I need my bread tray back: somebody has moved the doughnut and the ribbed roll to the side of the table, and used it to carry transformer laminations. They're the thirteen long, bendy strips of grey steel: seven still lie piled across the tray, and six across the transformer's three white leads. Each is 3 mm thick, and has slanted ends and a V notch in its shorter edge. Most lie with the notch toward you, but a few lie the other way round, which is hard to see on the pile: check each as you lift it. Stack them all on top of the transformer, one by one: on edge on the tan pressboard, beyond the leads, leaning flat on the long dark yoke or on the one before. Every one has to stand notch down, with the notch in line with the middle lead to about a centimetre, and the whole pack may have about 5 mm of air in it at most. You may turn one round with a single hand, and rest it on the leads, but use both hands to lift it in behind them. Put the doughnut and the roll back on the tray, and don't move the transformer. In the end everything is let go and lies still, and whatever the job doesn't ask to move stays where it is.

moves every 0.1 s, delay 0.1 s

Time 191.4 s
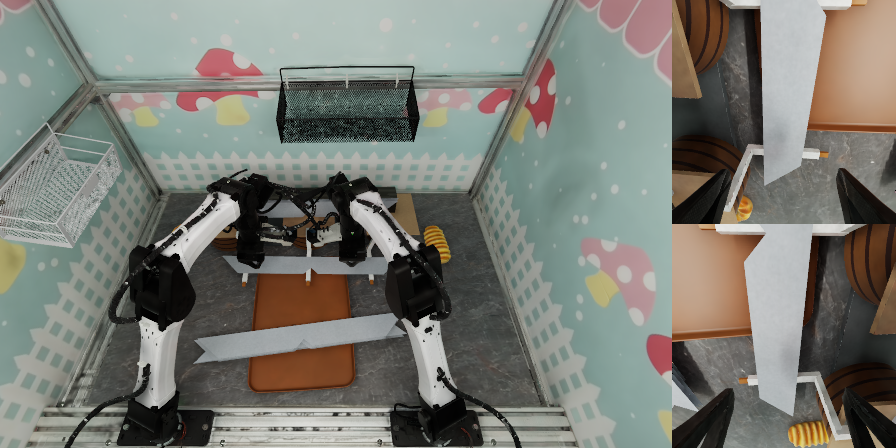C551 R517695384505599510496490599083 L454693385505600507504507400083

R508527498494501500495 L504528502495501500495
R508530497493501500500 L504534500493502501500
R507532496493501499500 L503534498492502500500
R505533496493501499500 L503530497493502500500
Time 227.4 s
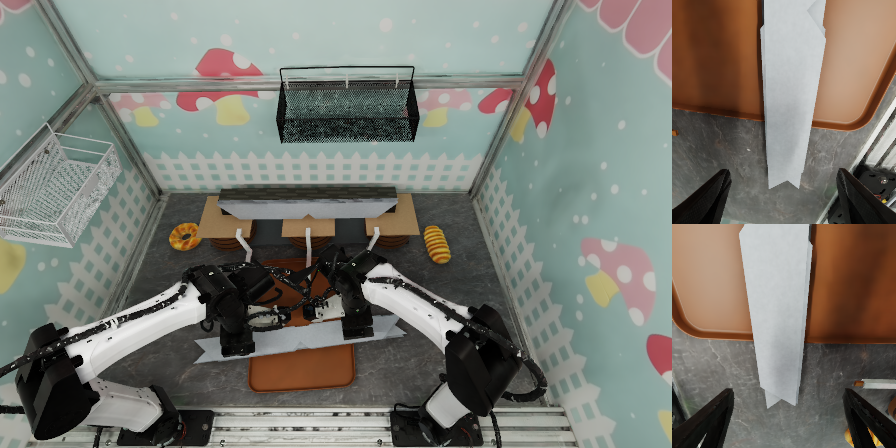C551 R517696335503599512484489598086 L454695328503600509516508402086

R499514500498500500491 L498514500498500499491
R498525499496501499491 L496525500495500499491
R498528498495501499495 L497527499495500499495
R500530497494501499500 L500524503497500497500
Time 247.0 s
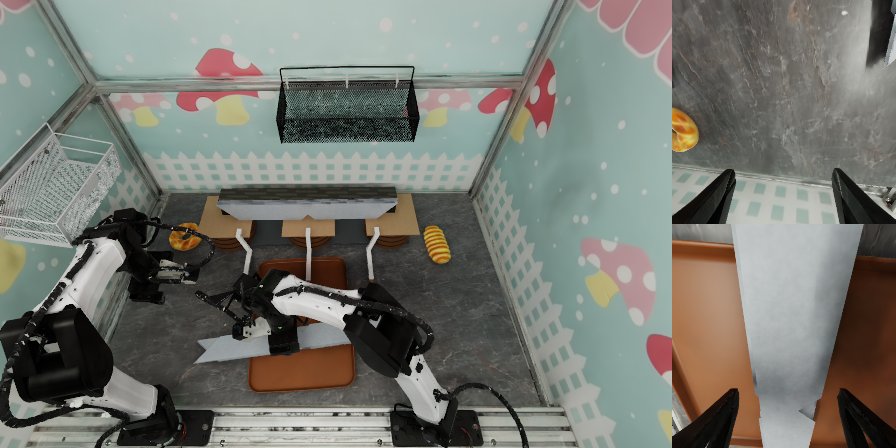C551 R475711328504600503482498598078 L398691357505599513501513401078

R504510502 L497498509
R505509502 L498499506
R505509502 L499500503
R505509502
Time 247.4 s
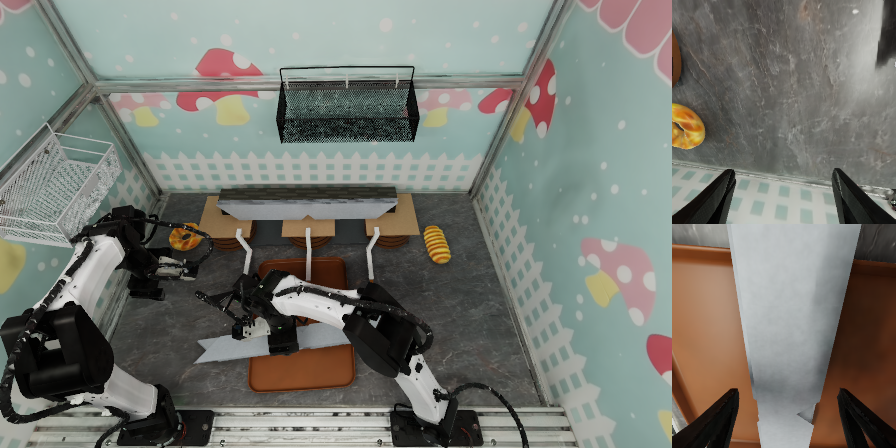C551 R475712329504600503482497598078 L398690359505599515502514401078

R505508501
R503505501
hold
hold
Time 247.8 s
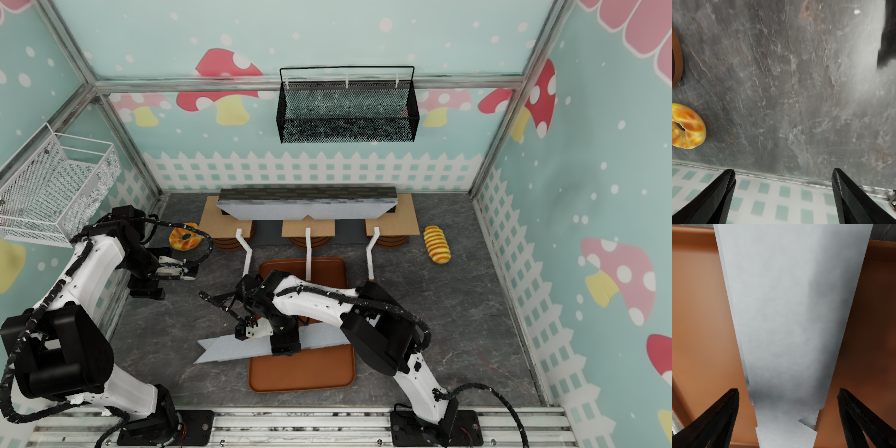C551 R476714329505600502483499599078 L398690359506599515502515401078

hold
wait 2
R500499500500500500476
R500499500500500500476
R500499500500500500488
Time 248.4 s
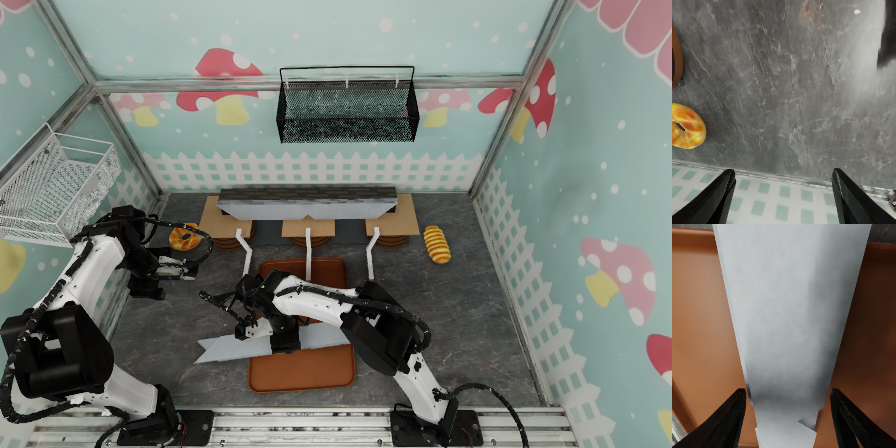C551 R476714329505600502483499599063 L398690359506599515502515401078

R500499500500500500495
R500499500500500500495
R500499500500500500495
R500499500500500500505
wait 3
R501478502505500501500
R503457505509500502500
R511441516511500502500
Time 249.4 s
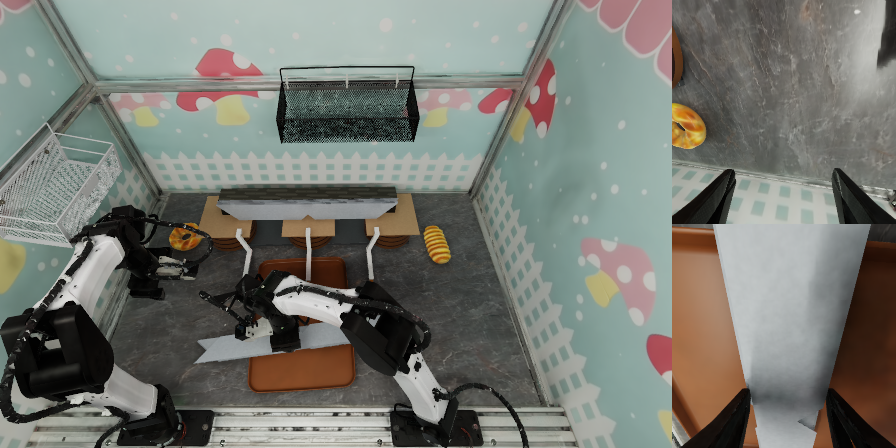C551 R477713329506600502483499599059 L398690359506599515502515401078

R518429529513501504500
R526431539512500504500
R535440546511500502500
R536454542508499500500
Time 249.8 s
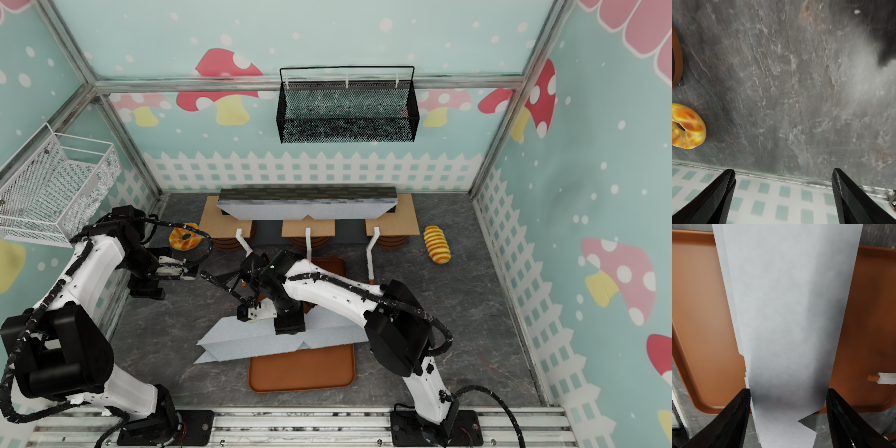C551 R481697337502599510485490598059 L398690359506599515502515401078

R533462536507498499500
R527465530507496499500
R525465530507498501500
R525465532508500502500
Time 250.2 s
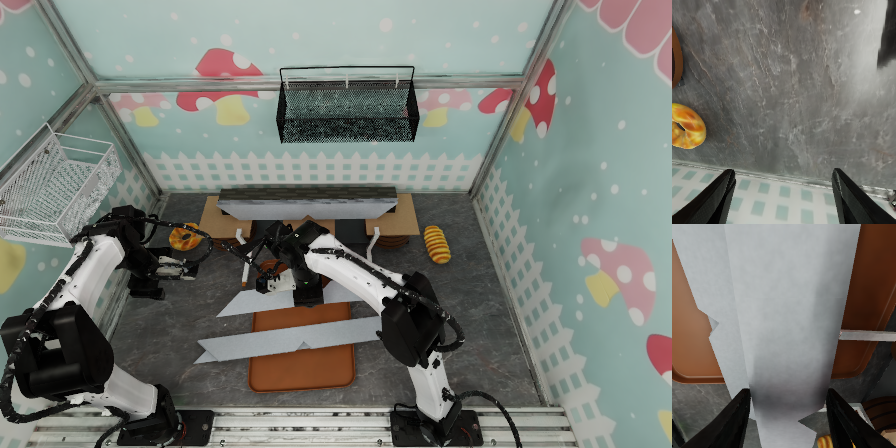C551 R491689350503599513487487598059 L398690359506599515502515401078

R526467533508503502500
R526468533508508502500
R526469533508514503500
R519476524507512502500
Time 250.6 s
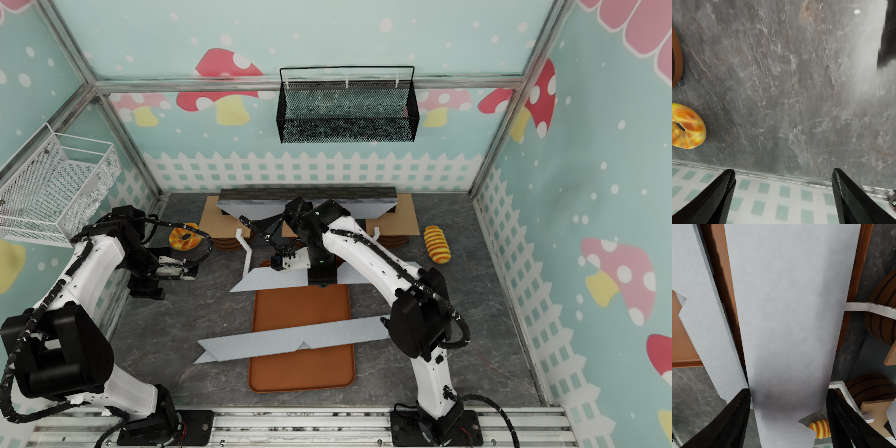C551 R499682360502598517493483598059 L398690359506599515502515401078

R517483522505515502500
R516486522504519502500
R516487525504523503500
R518489526504526503500
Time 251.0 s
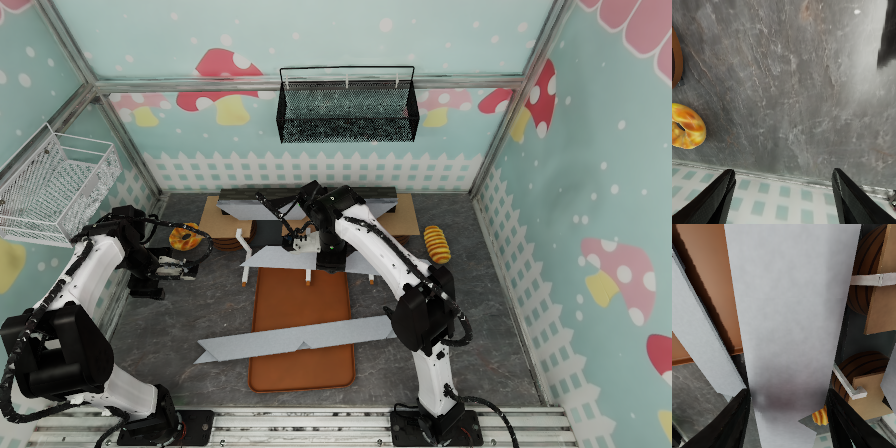C551 R504678367502598520508480598059 L398690359506599515502515401078

R518491524504527503500
R516493522504528503500
R510493516504530505500
R506494510503533506500
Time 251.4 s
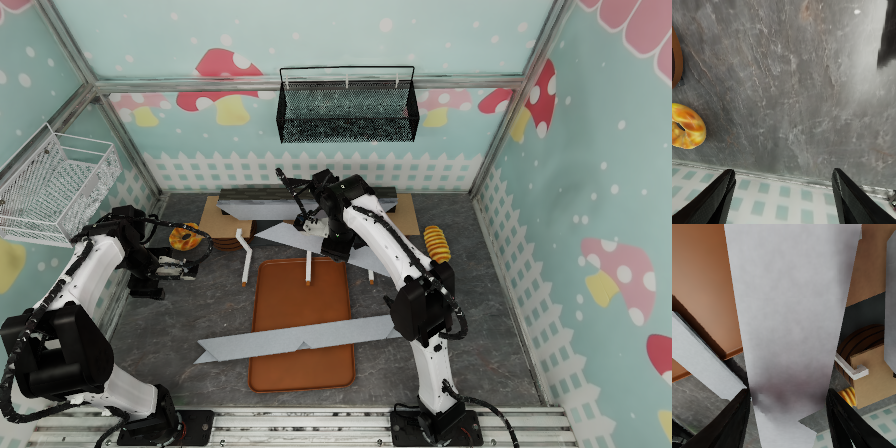C551 R509677373504598520533480592059 L398690359506599515502515401078

R502494506503541508500
R500494505504547510500
R500494505504555512500
R500494505504561513500
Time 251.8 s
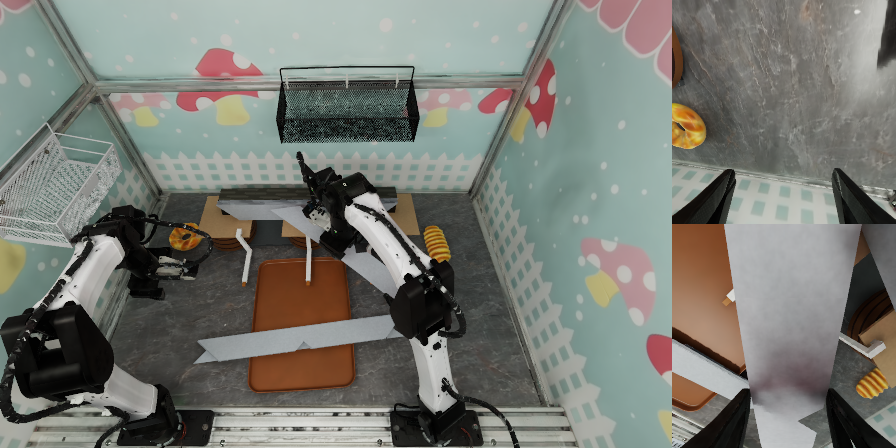C551 R509677374504598518565484574059 L398690359506599515502515401078

R500494505504565514500
R500494505504566515500
R500494505504567515500
R500494505504568515500
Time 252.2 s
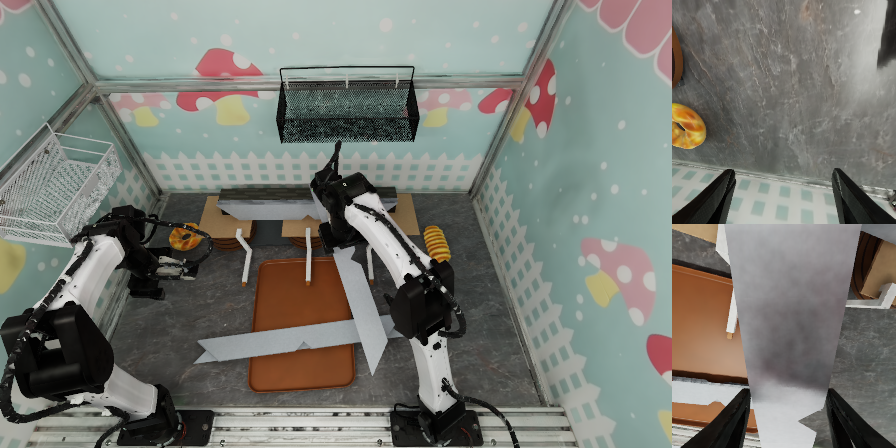C551 R507676375503599516597493525059 L398690359506599515502515401078

R500494505504568515500
R500494505504568515500
R500494505504568515500
R500494505504568515500
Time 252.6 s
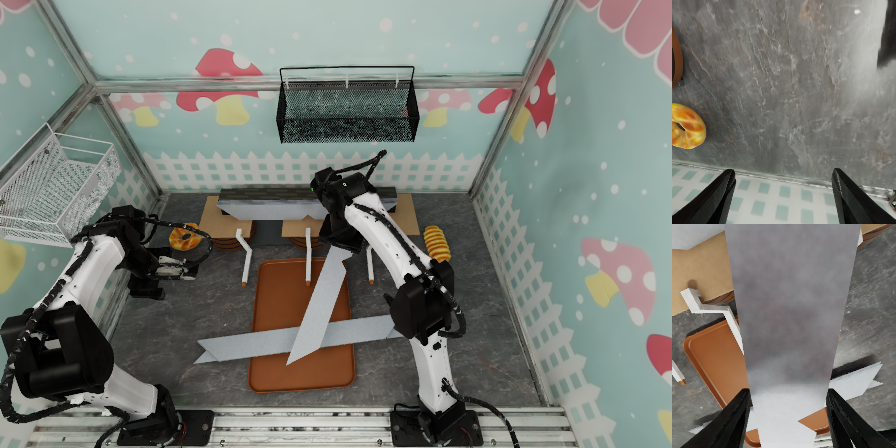C551 R507676377500599515589507455059 L398690359506599515502515401078

R500494505504565514500
R500494505504562514500
R500494505504555512500
R500494505504548511500
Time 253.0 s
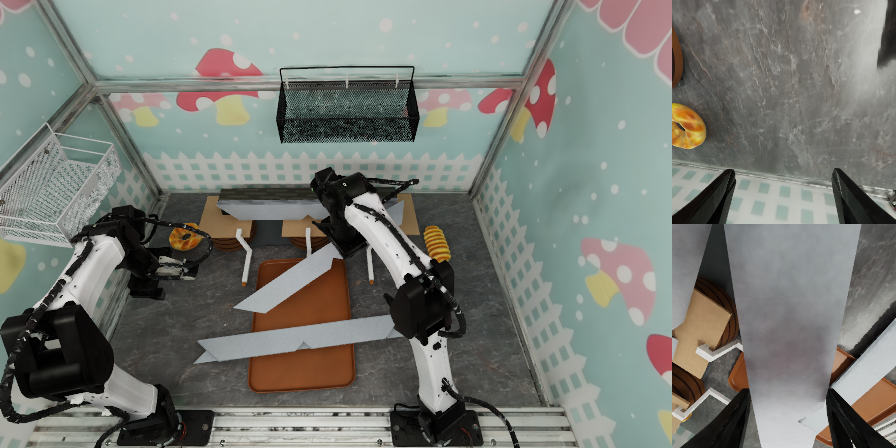C551 R507676378498599516553514417059 L398690359506599515502515401078

R493506509501536508500
R485519513498525505500
R478530516496518504500
R483523512497512503500
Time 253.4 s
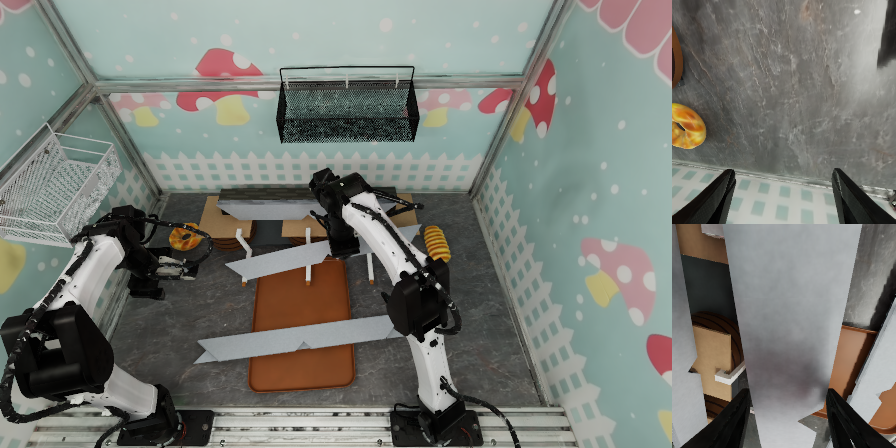C551 R506680381498599514522514403059 L398690359506599515502515401078

R484522509497509502500
R481520509498506502500
R477526510496505502500
R482522505496504501500
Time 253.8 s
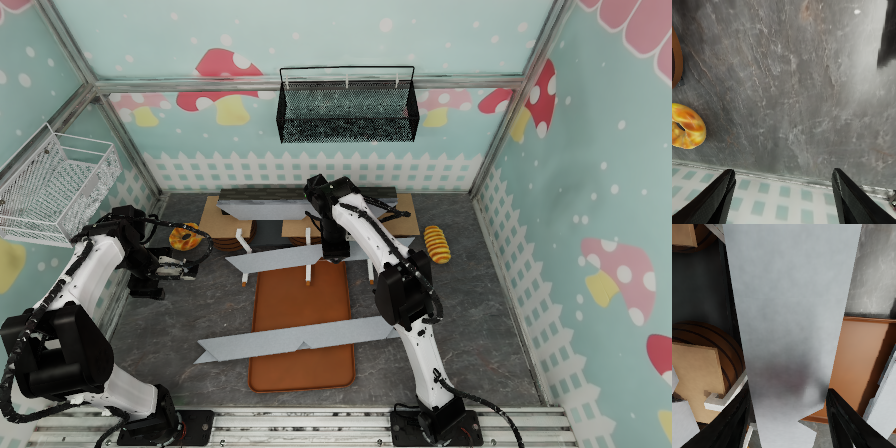C551 R502690385497600508513508401059 L398690359506599515502515401078

R484524501495503500500
R487520499496502500500
R486519501496501500500
R487519501496501500500
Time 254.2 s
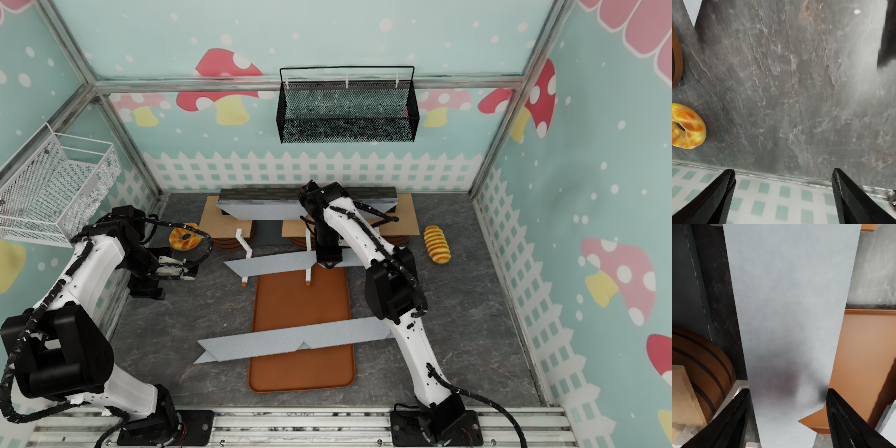C551 R498700386497600501511501401059 L398690359506599515502515401078

R488517500497501499500
R492508497
R494505497
R496503497
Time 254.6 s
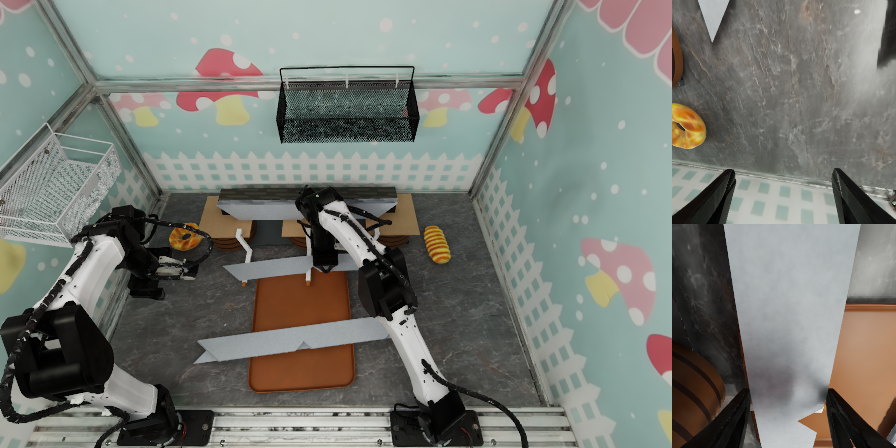C551 R496706387497600496510497401059 L398690359506599515502515401078

R497506498
R497507498
R496503500
R495500502503500501500
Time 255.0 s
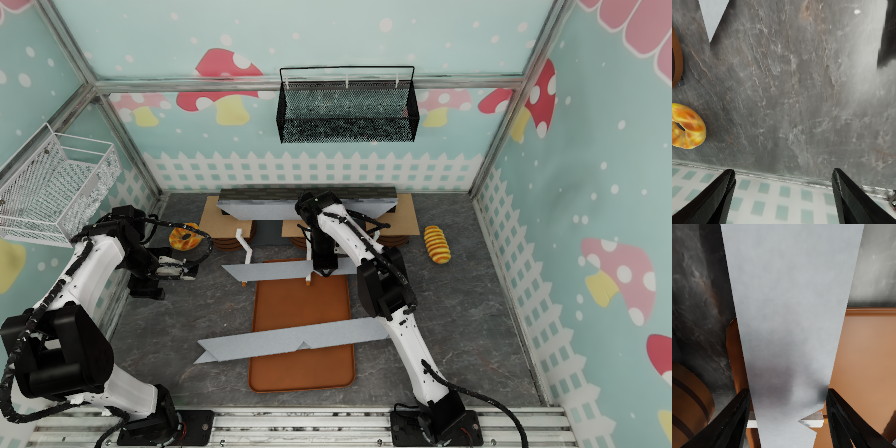C551 R496710386498600494510494401059 L398690359506599515502515401078

R495501501503500501500
R495500501503500501500
R496500501503500500500
R496499501
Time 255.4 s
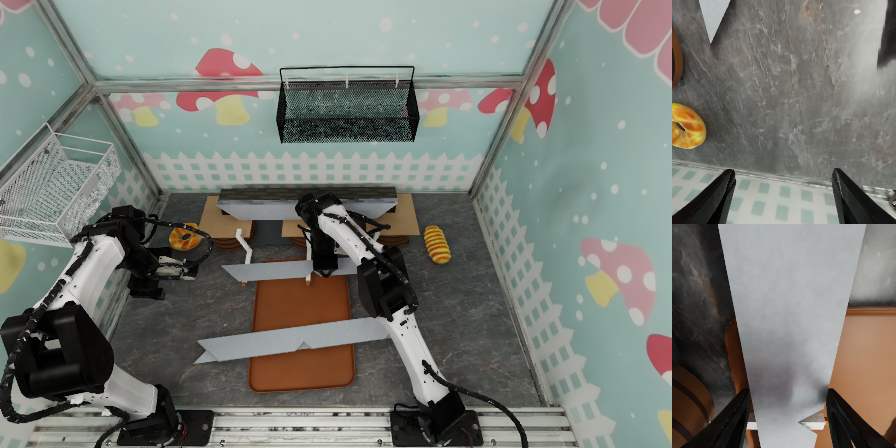C551 R496711386497600495510495401059 L398690359506599515502515401078

R496499501
R496499501
R496499501
R496499501
R497499501
R497499501
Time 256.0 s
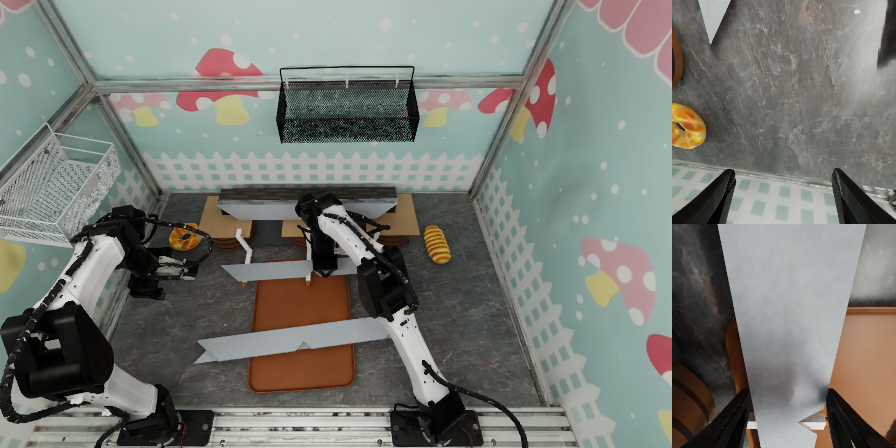C551 R495711386497600496510496401059 L398690359506599515502515401078

hold
hold
R502499499
R503498499
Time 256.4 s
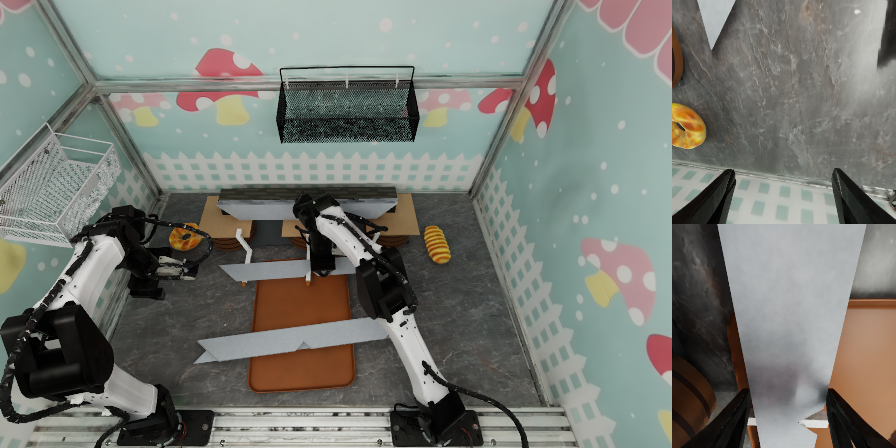C551 R494711386497600497511498401059 L398690359506599515502515401078

R504498499
R503498499
R503499499
R503499499
R503499499
R503499499
R503499499
R502499499
R502499498
R501499498
R502499498
R502499498
R502499498499500500519
R501499498499500500519
R500498500500500500512
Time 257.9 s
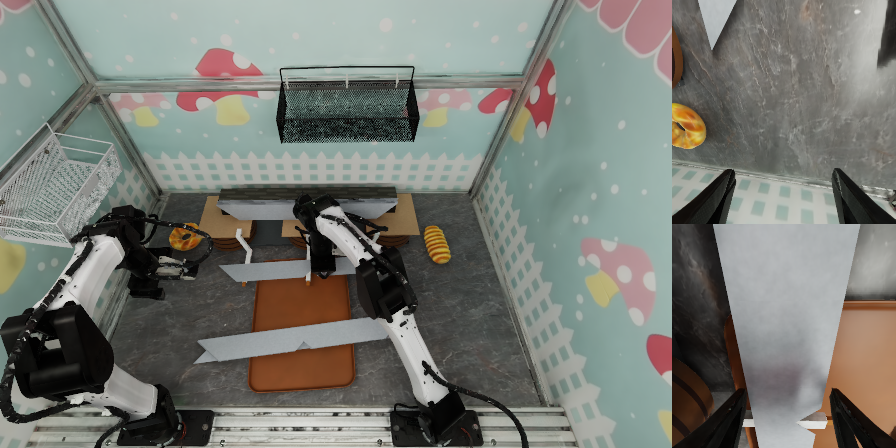C551 R495711385498600496510496401071 L398690359506599515502515401078

R497498503
R497498505503500502500
R497498505503500502500
R500483505504497502500
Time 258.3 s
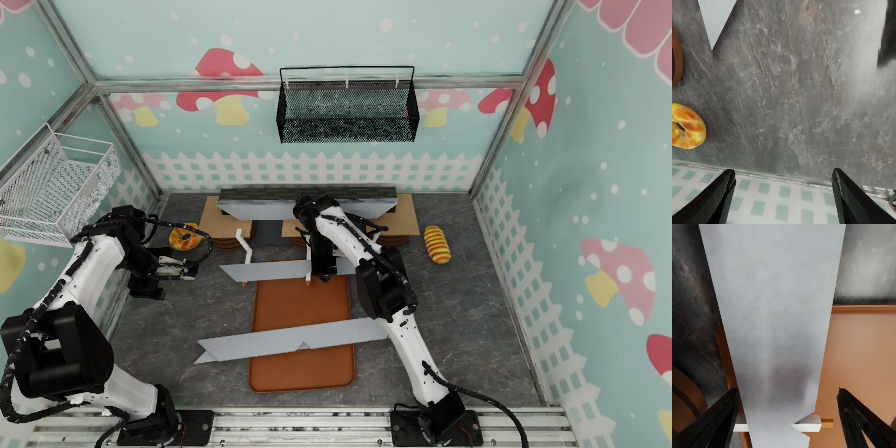C551 R495712384499600495510495401077 L398690359506599515502515401078

R504468505505493502500
R505464505505493502500
R514461505506488501500
R523465504505484500500
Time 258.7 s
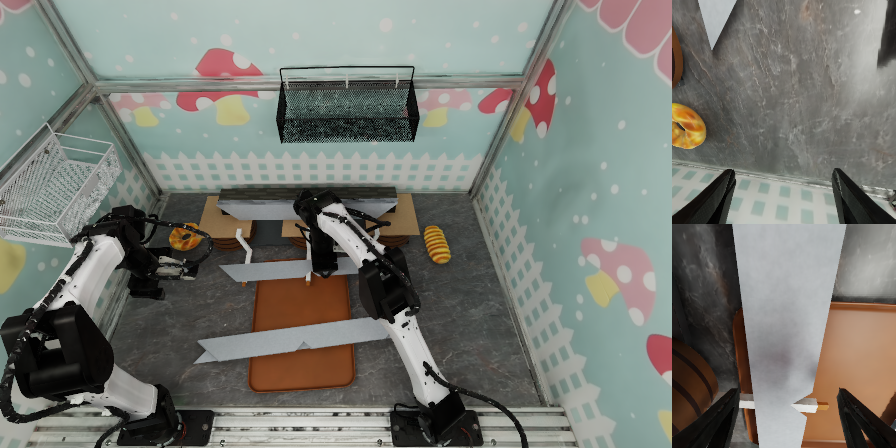C551 R495705385497600498516499401077 L398690359506599515502515401078

R531473503504480499500 L512500504
R535481502504478498500 L524501507499499500500
R535489503503476497500 L534501511
R532493507504475498500 L539501513499497499500
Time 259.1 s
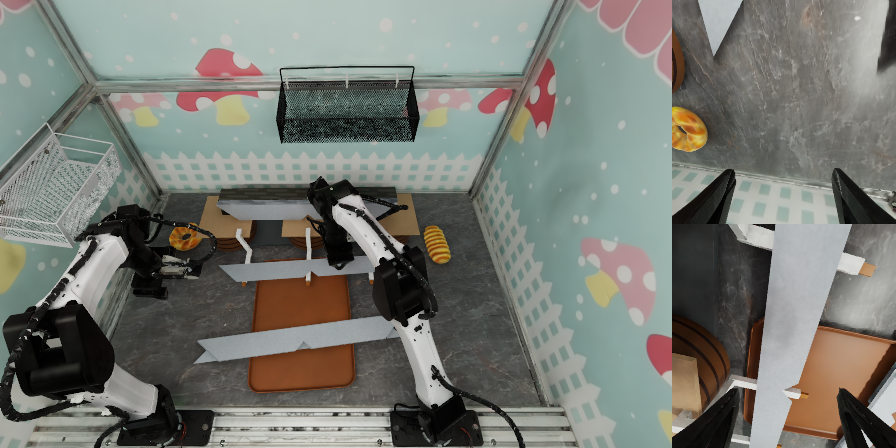C551 R504695385497600502531502405077 L401690360505599514501514401078

R531496510505474499500 L537500512499495500500
R532498510505474499500 L535500511498494500500
R521499509505464498500 L536501511498494500500
R508498510505454497500 L536501510498494500500
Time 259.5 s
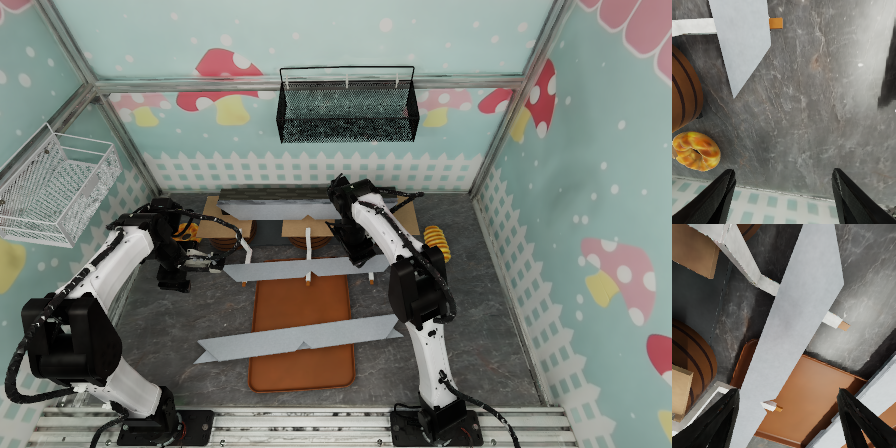C551 R515694384499600502552502415077 L414691365505599514501514401078

R499500508504439496500 L536502509498494500500
R496501507503429495500 L536501509498494500500
R496502505502422494500 L536501509498495500500
R497502505502418493500 L536501509498495500500
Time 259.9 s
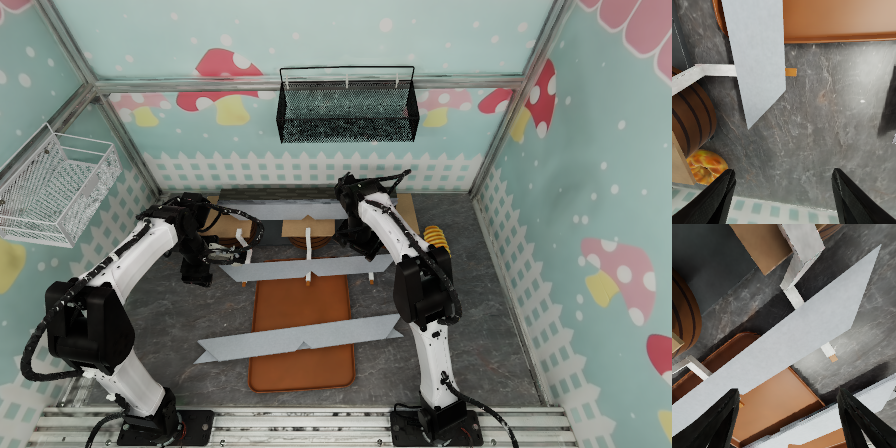C551 R517693384500600503589501454077 L426691370505599513503512401078

R497502505502416493500 L536501508498495500500
R496501505502415493500 L536502508497495500500
R496502504502415493500 L536502508497495500500
R496502504502415493500 L536502508497495500500
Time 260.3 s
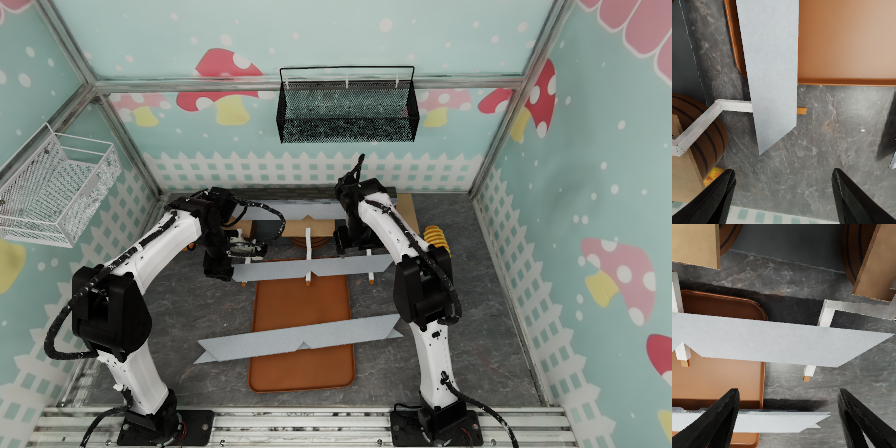C551 R518693382504600504595495531077 L438691374505599512505511401078

R496502504502438495500 L523502503498495501500
R496502504502443496500 L521501501498496501500
R495501504501446497500 L519501501498496501500
R495501503501447497500 L521501504498497501500
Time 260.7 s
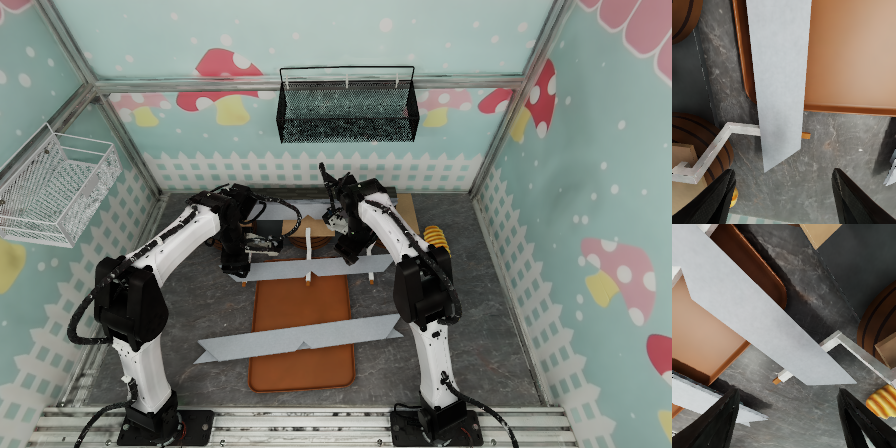C551 R520694381506600507557491582077 L446692377505599511507510401078

R495501503501461498500 L517502501498498500500
R495501503501469499500 L513503498498498501500
R495501503501474500500 L511501498498498501500
R495501503501477500500 L513501500
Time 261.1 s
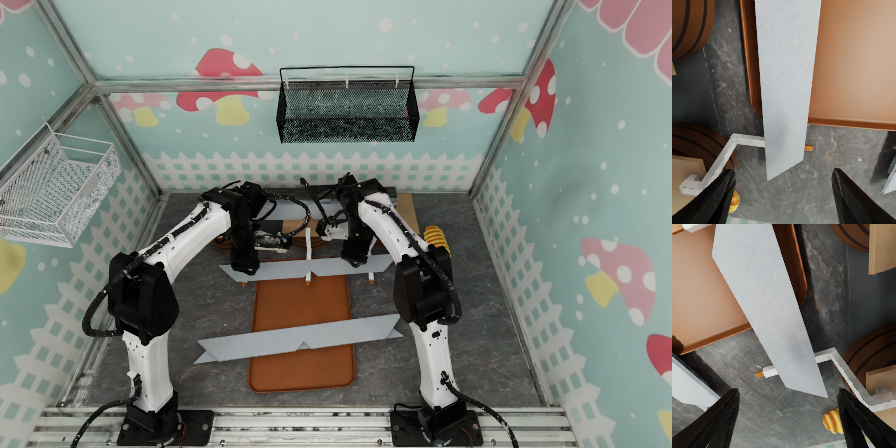C551 R522694381506599509522490597077 L451692378505599510509510401078

R495501503501480500500 L513501500
R495501503501482501500 L511502499
R495501503501483501500 L510502499498498501500
R495501503501483501500 L511502499
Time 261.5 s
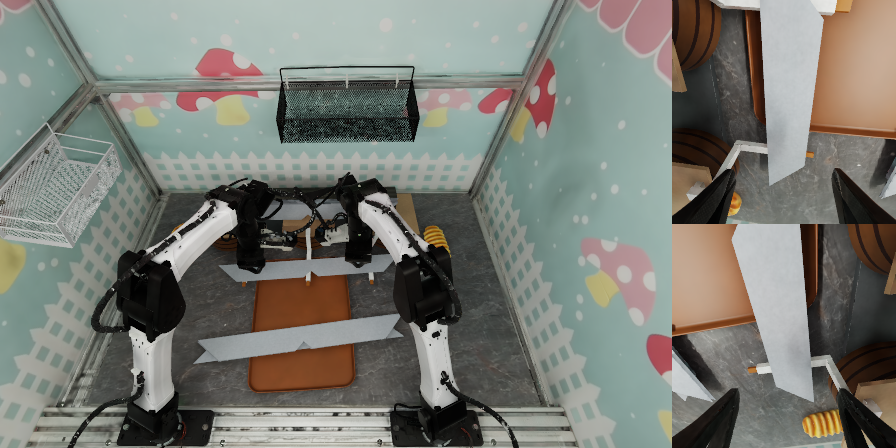C551 R522693382506599510504490599077 L455692380505599510509510401078

R495501502501486501500 L509502498
R495501502500490501500 L506502497
R495501502500494502500 L504502496
R495501501500496502500 L503501497
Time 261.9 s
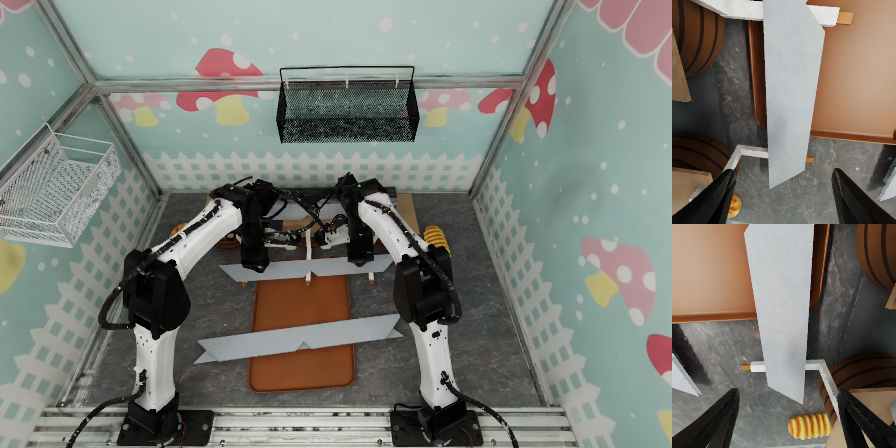C551 R522693382506599511492490599077 L457692380505599510510509401078

R495501501500498502500 L503501497
R495501502 L503501497
R495501501 L503502497
R496501501 L502501498
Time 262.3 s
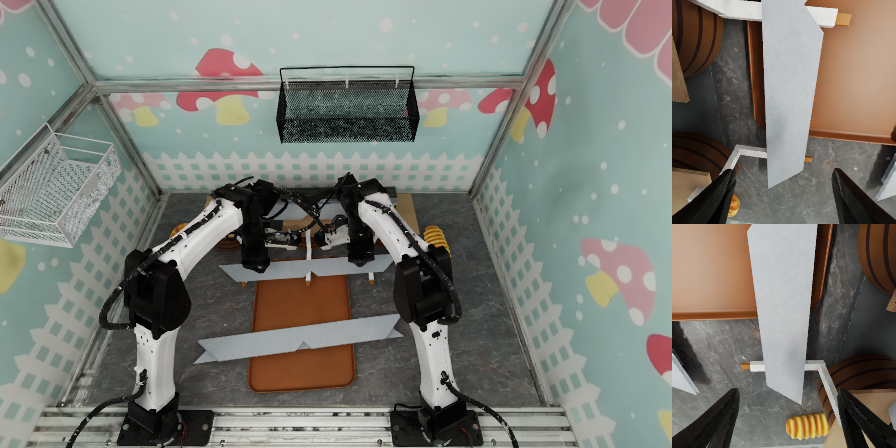C551 R522693382506599511491490599077 L457692380504600509511508401078

R496501501
R497501501
R498501501
hold
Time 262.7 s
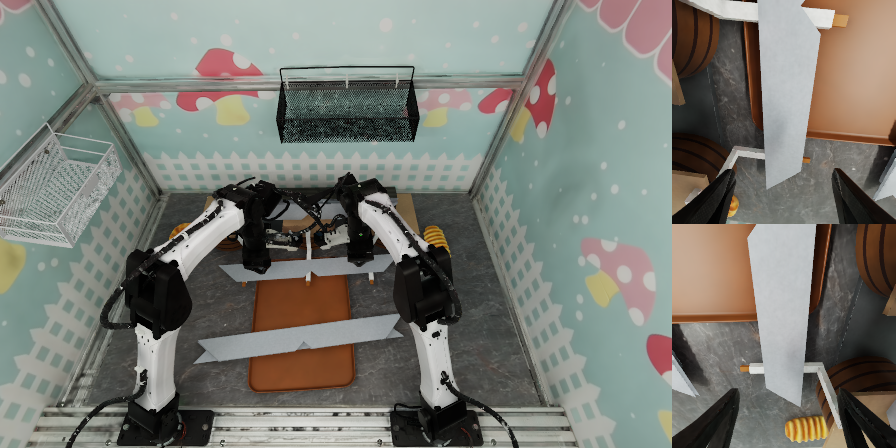C551 R521693383504599511490489599077 L457692379504600509511508401078

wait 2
R499515502497500499500 L498515501497500499500
R498526503495500499500 L497526502495500499500
R498530503494500499500 L497529502494500499500
R499534502493500499500 L497532501493500499500
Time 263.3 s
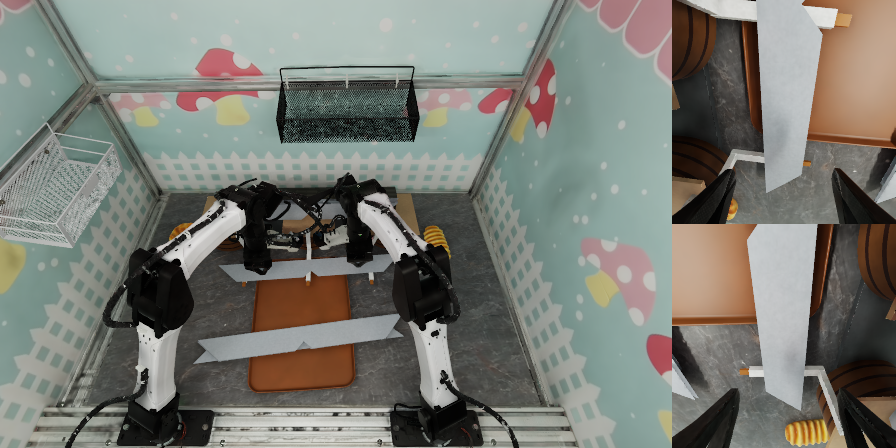C551 R521696383504599510490491599077 L458695380503600507511506401078

R500530501494500499500 L496528501494501498500
R501527501494500499500 L496525500495501497500
R501525500494500499500 L496522499495501497500
R502524499495500499500 L497520499496501498500
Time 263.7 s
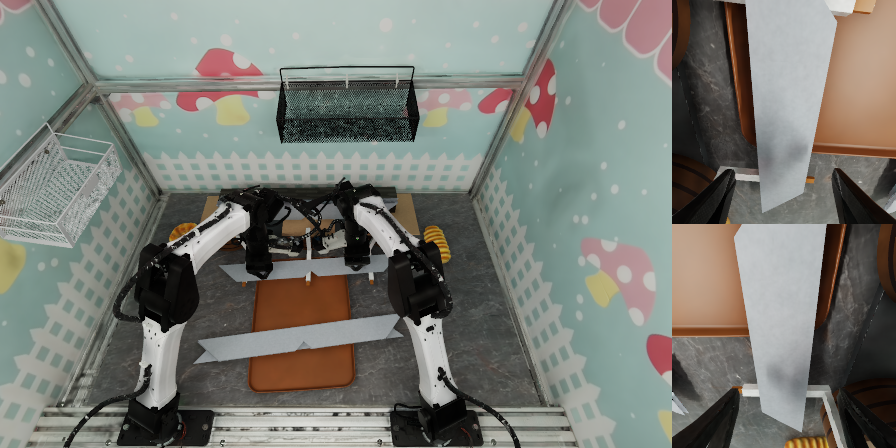C551 R520703384504600505490495599077 L457702380503600502512502401078

R502519500496500499500 L498517499496501498500
R502516499497500499500 L499516497497501498500
R503518498496500499500 L499515497497501498500
R503520497496500499500 L498516497497501498500
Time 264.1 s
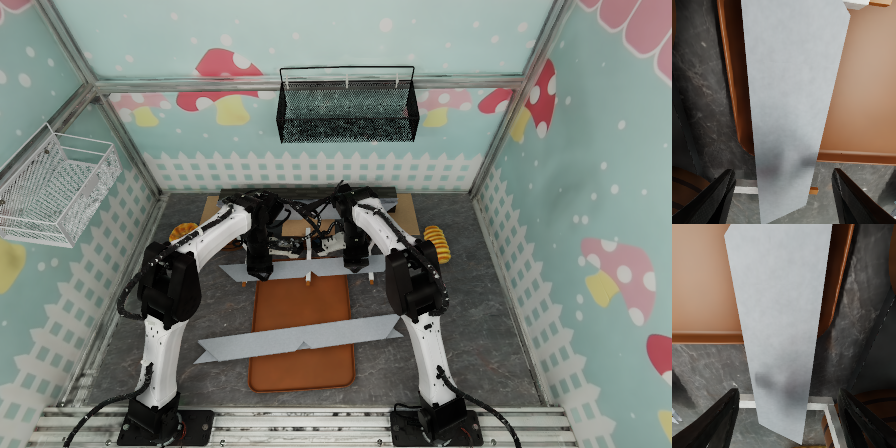C551 R519706384503600504489496599077 L457706381503600500512500401078

R504522496496500498500 L498516498498501498500
R504520495496500498500 L498514497
R505518494496500498500 L497511497
R505516495496500498500 L498508497
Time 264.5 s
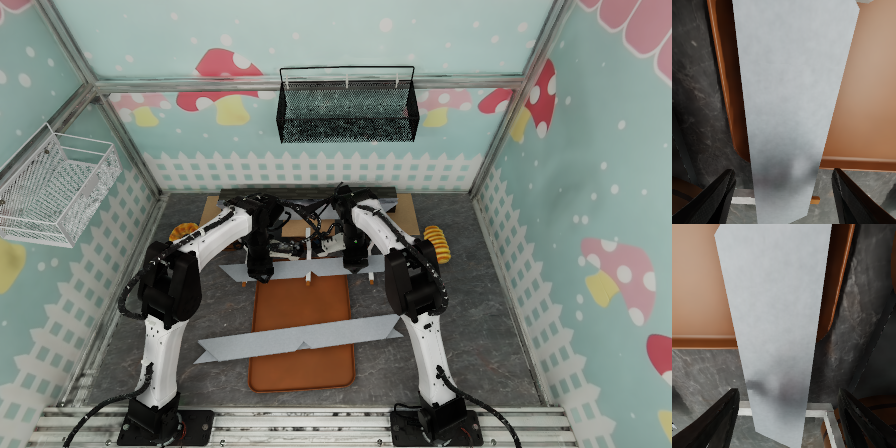C551 R519707385503600505489495599077 L457708381504600500512500401078

R505515494496501498500 L498507497
R505514494496501498500 L497507496497501499500
R505514494495501498500 L497507496497501499500
R505512495496501498500 L497506496
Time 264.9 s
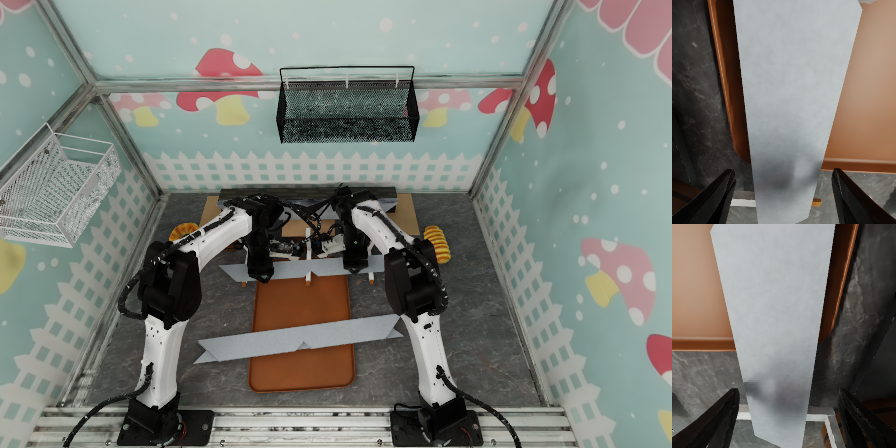C551 R519709385503600504489497599077 L457709381504600500511499401078

R503508496497500499500 L499505497
R503503497 L500503499
R502500499
hold
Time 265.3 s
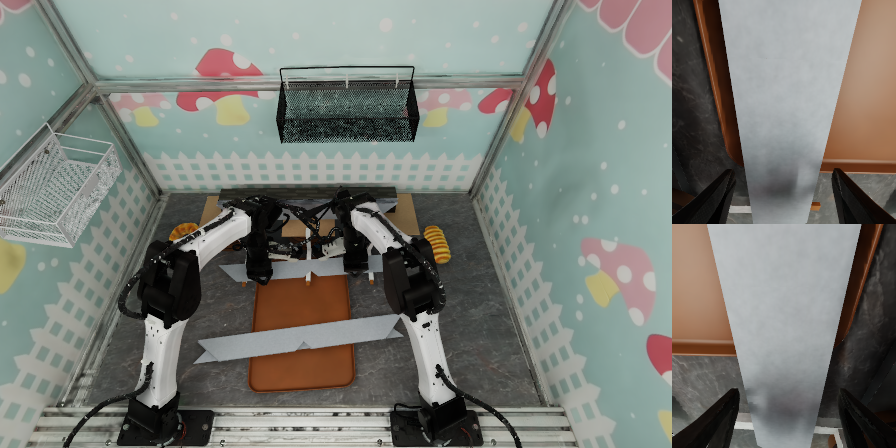C551 R519711384504600502489499599077 L456710380505600498511497401078

hold
hold
hold
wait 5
R500500500500500500476 L500499500501500500476
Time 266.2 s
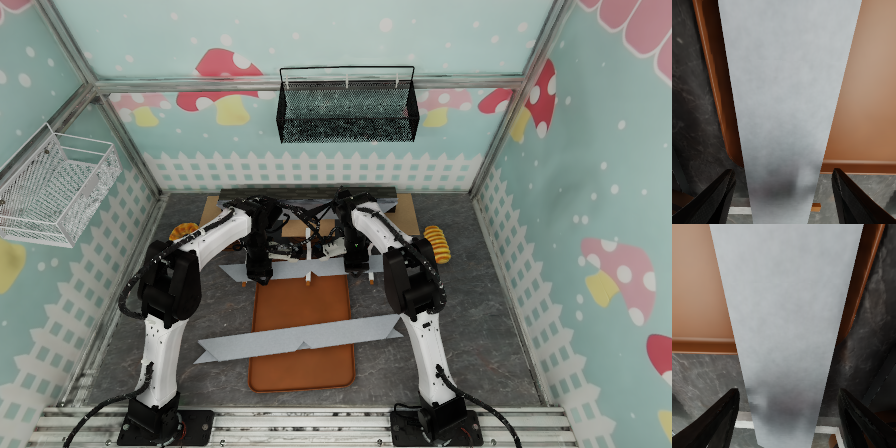C551 R520711384504600501489499599077 L456710380505600498511497401078

R499499500500500500476 L500499500501500500476
R500500500500500500488 L500500500500500500487
R499499500500500500495 L500499500500500500495
R500500500500500500495 L500498500500500500495
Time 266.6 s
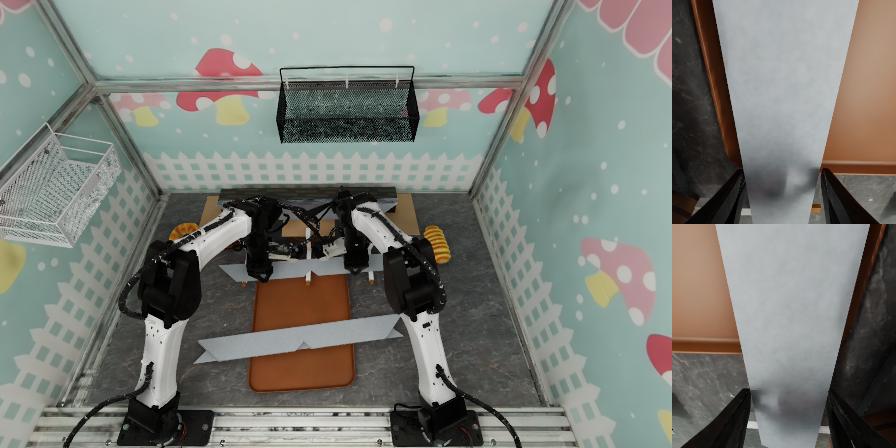C551 R520711383504600501489500599059 L456711380505600498511497401059

R499500500500500500495 L500499500500500500495
R500500500500500500505 L500499501501500500505
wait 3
R500492500501500500500 L500492500
R500486500502500500500 L500485500502500500500
R500471501510500501500 L499470501511500501500
R501457502518500501500 L499456503519500502500
R501446503526501502500 L497444506526500502500
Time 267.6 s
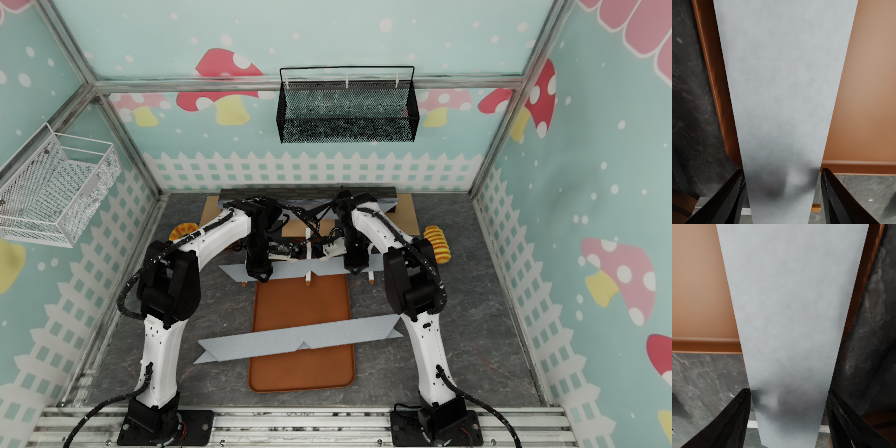C551 R520710383503600502489498599059 L456710379505600499511499401059

R501439509531502502500 L496438512532501503500
R501443515534503501500 L494442518534501504500
R500451517534504501500 L493449521533501505500
R501458518533505500500 L494455523533501505500
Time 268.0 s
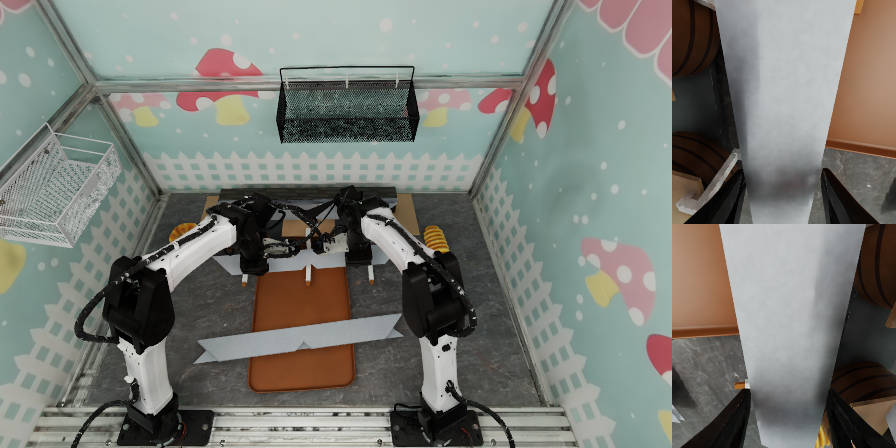C551 R520696382499597526490474596059 L456695379505597523509522403059

R501459519534505500500 L494456524534501505500
R500457520535504500500 L494455525535501504500
R501455521536505501500 L494451527537502504500
R502453523537505500500 L494450528538502504500
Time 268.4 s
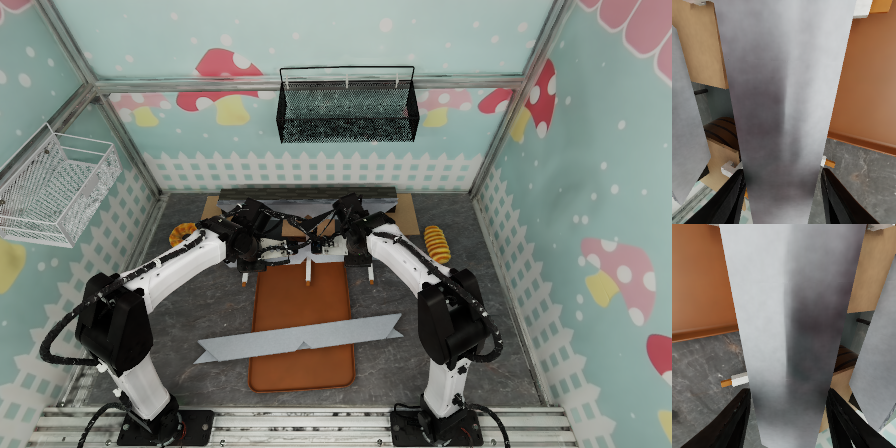C551 R519691383499588548493452587059 L455689380504589546507545411059

R502453523538506500500 L494450528538502504500
R502454524538506500500 L495451529539501504500
R503454524539506500500 L495451530539501504500
R504455525539505500500 L496452530539500504500
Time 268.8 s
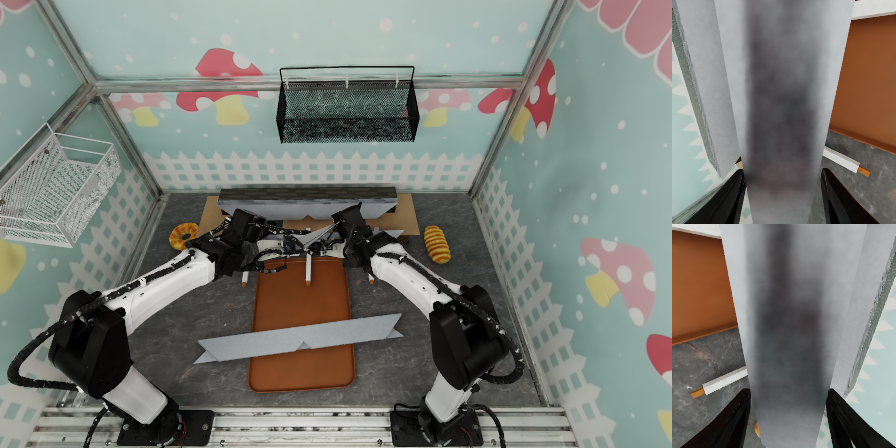C551 R518686386499572570495430572059 L454684384506574568505567426059

R504454525540505501500 L497451530540499504500
R505454527540504500500 L497451530541499504500
R504453527541504500500 L497450530541498503500
R504454537540504500500 L496451539540498503500
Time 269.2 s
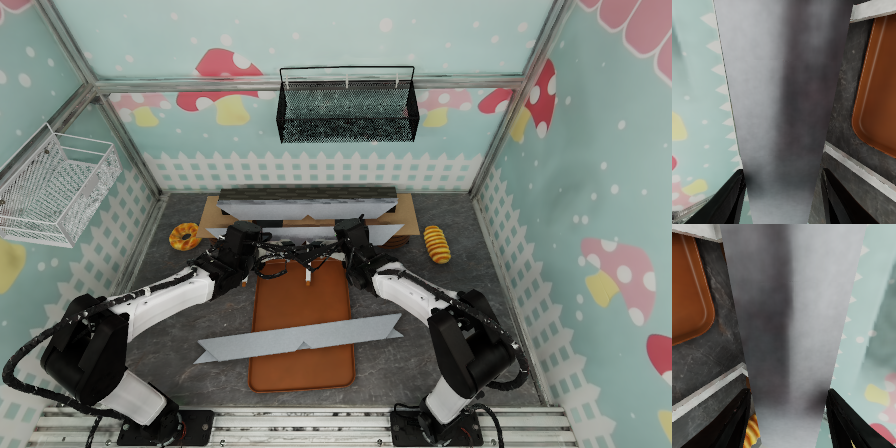C551 R518684392499548588496412547059 L454682390507550586503586450059

R503459546538504501500 L496456547538497503500
R501474550530503500500 L498471551530498502500
R501483548523502500500 L499482548523499502500
R500482546518501500500 L499482547519499501500
